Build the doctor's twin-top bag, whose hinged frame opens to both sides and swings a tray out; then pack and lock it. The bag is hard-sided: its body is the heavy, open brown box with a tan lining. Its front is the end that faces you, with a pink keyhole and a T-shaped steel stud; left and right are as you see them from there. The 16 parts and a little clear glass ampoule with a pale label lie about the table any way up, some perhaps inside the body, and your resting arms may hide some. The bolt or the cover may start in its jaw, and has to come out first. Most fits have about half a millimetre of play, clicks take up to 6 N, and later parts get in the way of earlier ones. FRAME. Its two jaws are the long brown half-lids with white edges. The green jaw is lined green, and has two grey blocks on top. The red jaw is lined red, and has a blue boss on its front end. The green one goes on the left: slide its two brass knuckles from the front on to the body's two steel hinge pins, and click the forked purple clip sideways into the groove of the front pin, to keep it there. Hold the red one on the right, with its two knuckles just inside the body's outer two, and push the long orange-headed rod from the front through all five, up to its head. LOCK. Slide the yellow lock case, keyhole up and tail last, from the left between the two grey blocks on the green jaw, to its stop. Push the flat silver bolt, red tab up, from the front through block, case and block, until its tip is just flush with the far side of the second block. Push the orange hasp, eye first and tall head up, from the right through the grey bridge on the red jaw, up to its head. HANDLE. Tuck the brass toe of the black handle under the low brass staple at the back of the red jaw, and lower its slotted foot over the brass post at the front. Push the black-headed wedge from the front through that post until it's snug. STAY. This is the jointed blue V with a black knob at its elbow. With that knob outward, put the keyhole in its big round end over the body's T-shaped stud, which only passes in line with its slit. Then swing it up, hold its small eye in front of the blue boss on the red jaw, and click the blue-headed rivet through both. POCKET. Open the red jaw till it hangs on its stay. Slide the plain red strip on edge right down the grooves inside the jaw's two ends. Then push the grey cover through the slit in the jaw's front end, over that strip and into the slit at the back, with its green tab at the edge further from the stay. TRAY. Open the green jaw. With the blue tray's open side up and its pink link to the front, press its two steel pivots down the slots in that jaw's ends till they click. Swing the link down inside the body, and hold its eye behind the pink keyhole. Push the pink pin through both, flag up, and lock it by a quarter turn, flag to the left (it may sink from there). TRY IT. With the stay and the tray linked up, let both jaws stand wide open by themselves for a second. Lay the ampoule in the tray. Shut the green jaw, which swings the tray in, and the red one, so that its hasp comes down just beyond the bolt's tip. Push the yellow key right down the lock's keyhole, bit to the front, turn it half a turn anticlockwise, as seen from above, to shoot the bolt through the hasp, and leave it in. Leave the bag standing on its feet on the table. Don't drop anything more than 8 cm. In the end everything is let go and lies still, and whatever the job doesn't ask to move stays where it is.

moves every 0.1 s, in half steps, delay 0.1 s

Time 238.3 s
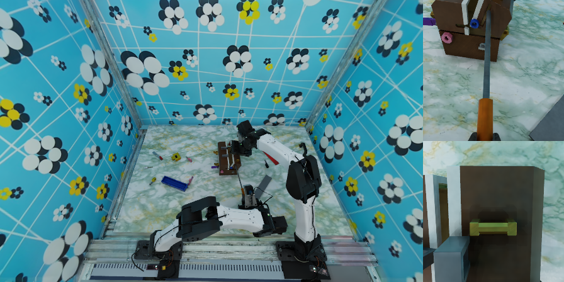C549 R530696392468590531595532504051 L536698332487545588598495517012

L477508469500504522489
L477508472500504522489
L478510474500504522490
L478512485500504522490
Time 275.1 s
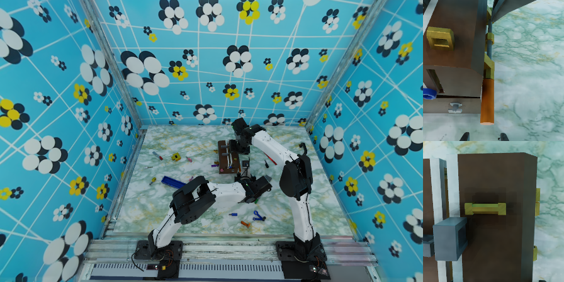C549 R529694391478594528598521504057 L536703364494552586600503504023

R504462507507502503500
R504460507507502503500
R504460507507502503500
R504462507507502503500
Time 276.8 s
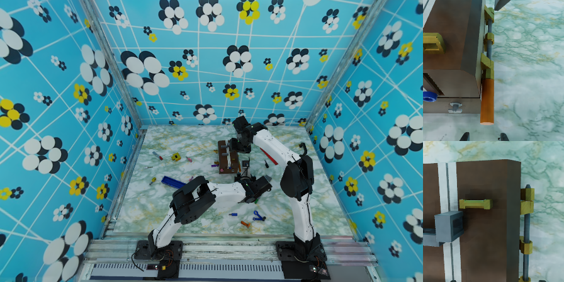C549 R530690392478593529598522504057 L536703364494552586600503504023

R497490502
R497492502
R497492502
R497492502
R497492502
R497492502
R497494502
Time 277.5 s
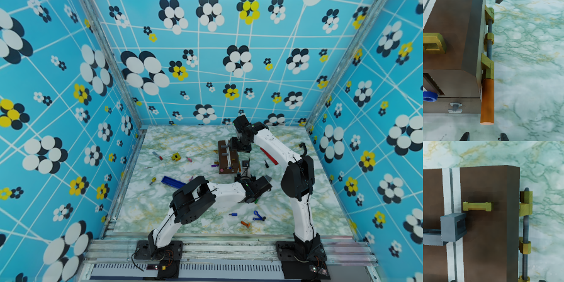C549 R530689392478593530598522504057 L536703364494552586600503504023

R497496502
R497496499
hold
hold
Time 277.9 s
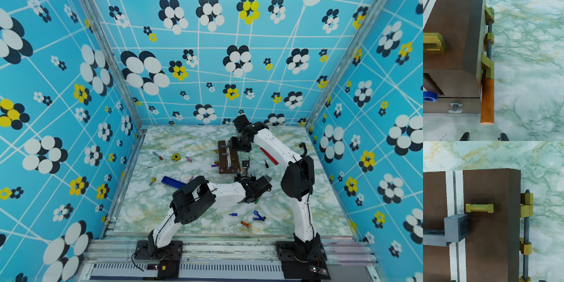C549 R530689392478593531597522504057 L536703364494552586600503504023

hold
R496488498
R492476496
R511464495
R532464491501500497500
R560474478500502493500
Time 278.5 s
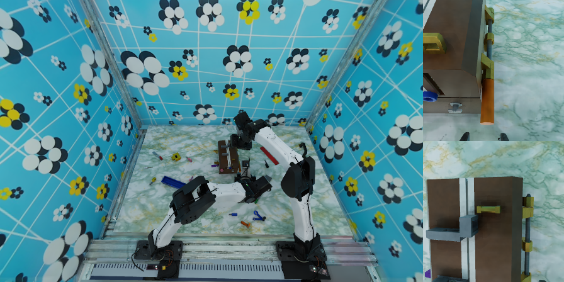C549 R530684393477592533597523504057 L536703364494552586600503504023

R578478470501502490500
R585484466500502488500
R582492465500500488500 L500492500
R578502463500498488500 L500482500
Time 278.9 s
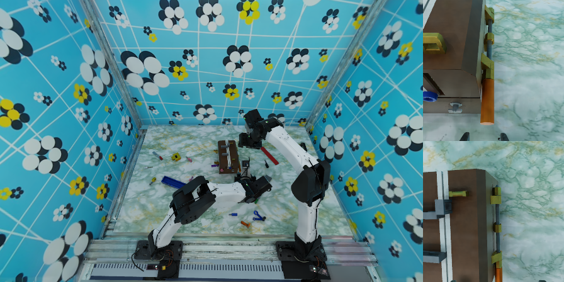C549 R542676389480591535598521502057 L536703364494552586600503504023

R577510461500498488500 L500476500
R573510462502498489500 L496460505498500501500
R571508463505498489500 L492442513498500501500
R569510462505498489500 L492428517497502499500
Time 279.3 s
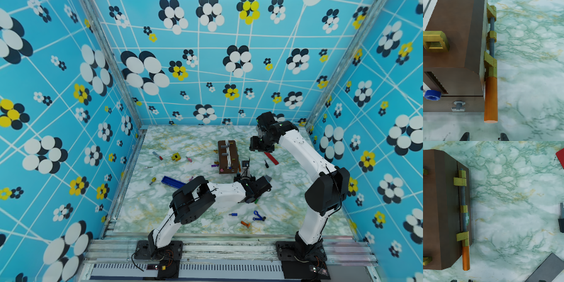C549 R555675381485592536599516501057 L535702364493552585600506504023

R566514459503498491500 L479418530492504505500
R564518458502498489500 L467418541484506513500
R564522456502498489500 L459420546479508516500
R542520473502498492500 L468444531483508514500
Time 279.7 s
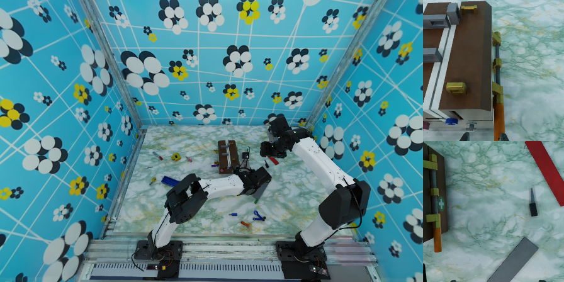C549 R566674373489592538599512501057 L532691369493554584600508503023

R542524470502498492500 L463456527478510517500
R545530463501498490500 L458462527473514520500
R555538449498498489500 L450456537471514521500
R558536446500500488500 L438454543468516521500
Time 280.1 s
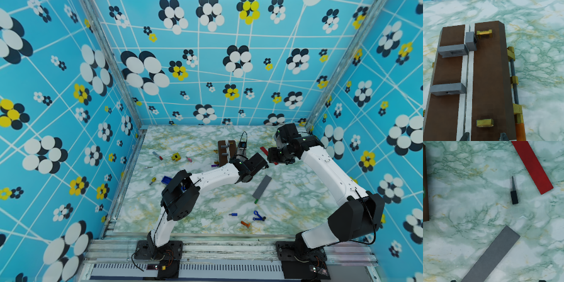C549 R576676364493592539600508500057 L525683376490562578598517499023

R554536448502498489500 L433460539467520522500
R548540452501498490500 L439466531467522519500
R540540462499498491500 L438470529466524518500
R531536470499498491500 L437472527465526516500
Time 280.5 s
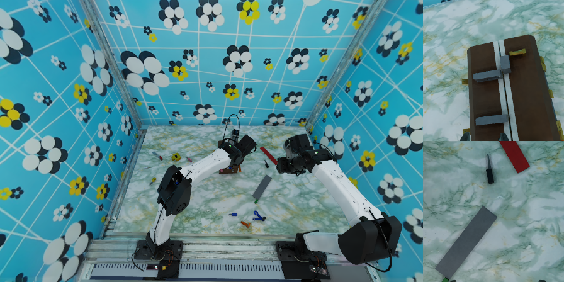C549 R583678356497591541600504499057 L516677384488570570596525491023

R523536477497498492500 L442476524466524513500
R518534481498498494500 L436486523466526513500
R516530487 L432500521463530512500
R512528490 L437516517460530512500
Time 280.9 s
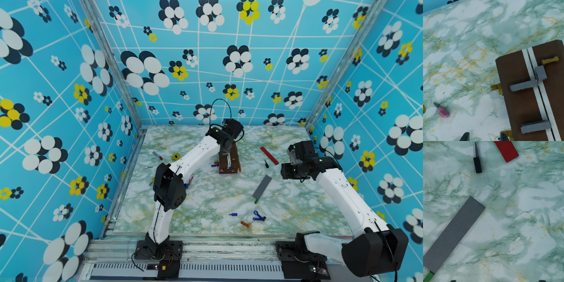C549 R587681351499591542600501500057 L504669390490577563594528479023

R507524496 L434522517461530509500
R504524499 L435526514460532505500
R501522502 L437528510462534504500
R501522502 L434528510466534499500
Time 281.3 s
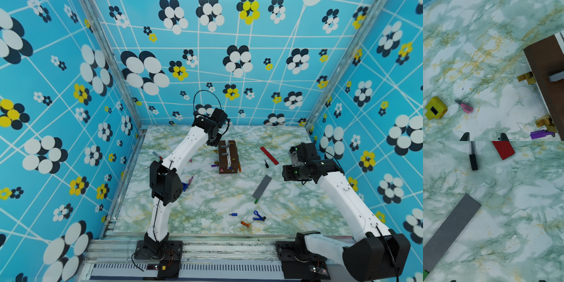C549 R589681350500590543600500500057 L491669394493586551589528465023

R498522501 L434532510468536495500
R498522501 L437534506468536492500
R498522501 L436536508472538487500
R498522501 L439538506476538485500
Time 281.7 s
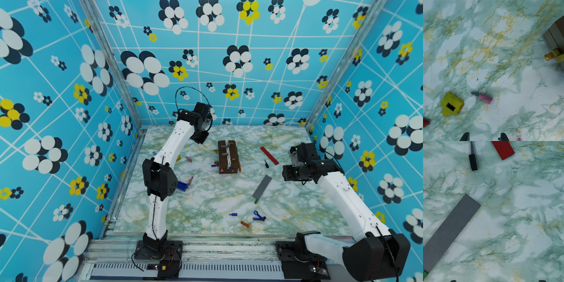C549 R589681350500590543600500500057 L477671397498592540584523451023

R500522500 L438542505478540481500
R498518501 L466540499480532484500
R499512503 L468546495483532482517
R499512503 L466554496486532478517
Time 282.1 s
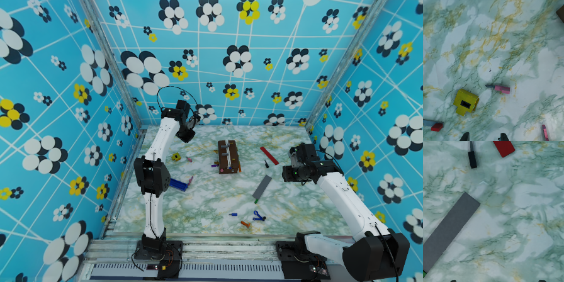C549 R589682350500591542600500500057 L464673399508594533578515439027

R499512503 L453560497488534474509
R498512501 L460536505495524477500
R498512501 L464530507504526476500
R498512501 L470536505506528472500
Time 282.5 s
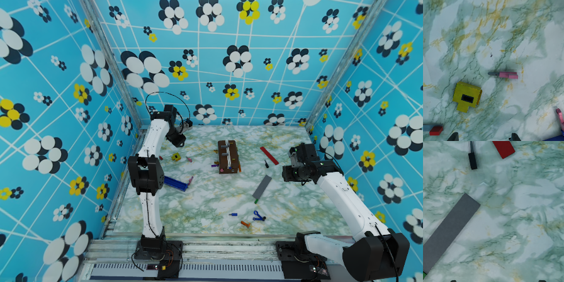C549 R589682350500590543600500500057 L454682398517595525572505431039

R498512501 L462546501506530470500
R498512501 L467520508510522475500
R498512501 L469518511516522473500
R498512501 L475528509517524472500
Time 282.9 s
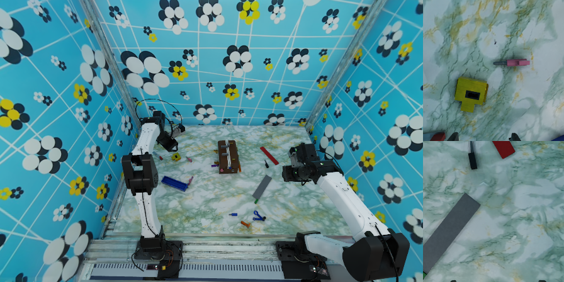C549 R589682350500590543600500500057 L445690397527594522565499424039

R498512501 L468544502518526469500
R500510500 L473524506517518475500
R500504500 L475528509520518475500
L485534510521518477500
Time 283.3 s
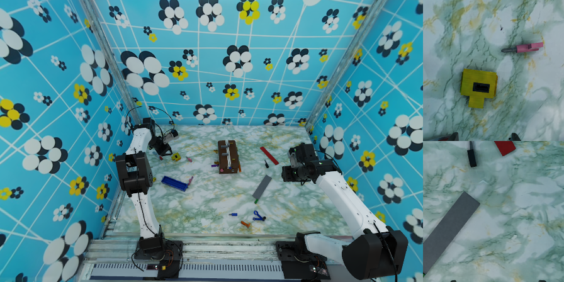C549 R589684350500591541600500500057 L437697396536590524559498420039

L486546504518518476500
L483538507515512478500
L489534509513510480500
L498536508510510482500
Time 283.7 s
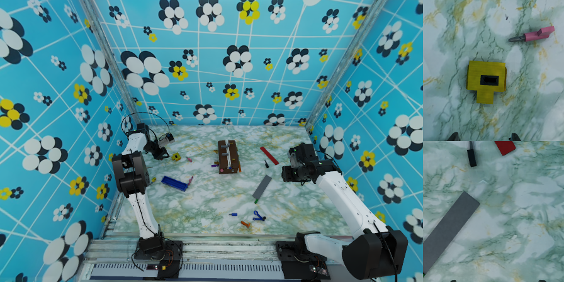C549 R589684350500591541600500500057 L433702396542586528554501416039

L505538504507508481500
L504534502505506482500
L504528502503504483500
L507526503502504484500
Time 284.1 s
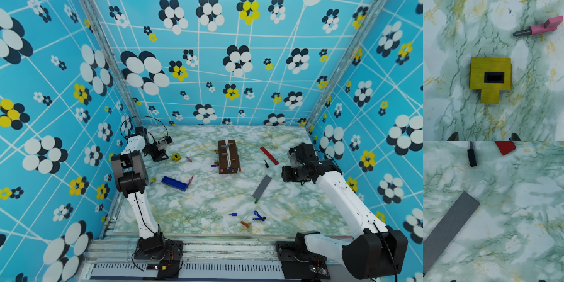C549 R589684350500591541600500500057 L431707396544584530552503415039

L508528502499504484500
L512530500499502484500
L511530498497502485500
L511522498497500485500
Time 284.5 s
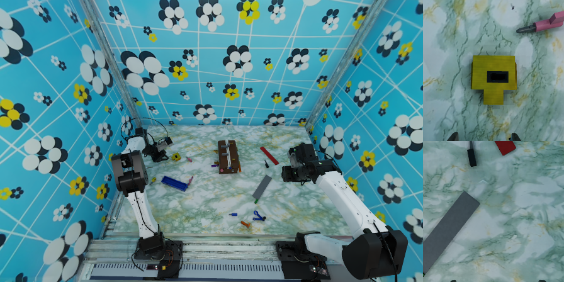C549 R589684350500591541600500500057 L431709397545584530551504414039

L509516499499500484500
L511514498497500485500
L509514496497500485500
L509512496497500485500
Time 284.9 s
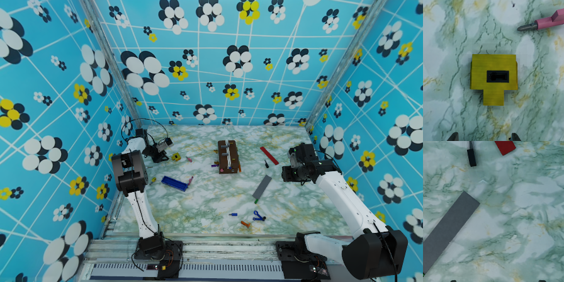C549 R589684350500591541600500500057 L431710397545584531551504414039

L509512496497500485500
L509512496497500485500
L511512495497500485500
L511512495497500485500
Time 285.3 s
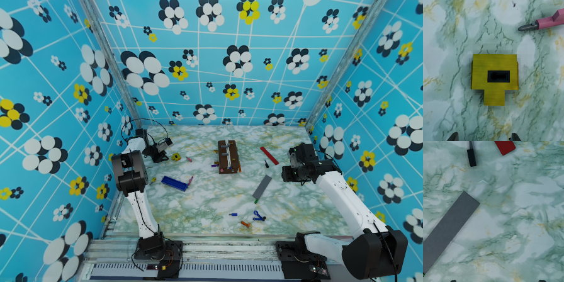C549 R589684350500591541600500500057 L431710397545584531551504414039

L511510495497500485500
L511508498497500485500
L511508498497500485500
L511508498497500485500
L511508498497500485500
L511508498497500485500
